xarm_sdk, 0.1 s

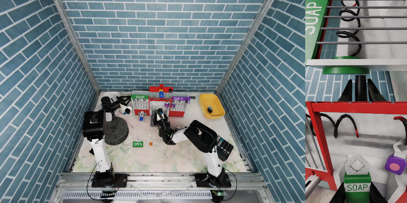R 422 12 116, 98 18 -11, 18 -98 4, 35. L 518 227 164, 61 -79 -2, -3 0 -100, 25. Camera -126 60 893, 64 -1 -77, 0 -100 1
right.set_servo_cartesian([422.2, 11.8, 115.6, 159.1, -83.4, 31.3])
right.set_gripper_position(321)
left.set_servo_cartesian([517.6, 227.3, 164.0, -91.2, -1.2, -142.4])
left.set_gripper_position(228)

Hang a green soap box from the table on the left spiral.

right.set_servo_cartesian([430.1, 16.9, 133.8, 178.1, -86.9, 12.3])
right.set_gripper_position(0)
left.set_servo_cartesian([517.6, 227.3, 164.2, -91.2, -1.1, -142.4])
left.set_gripper_position(226)
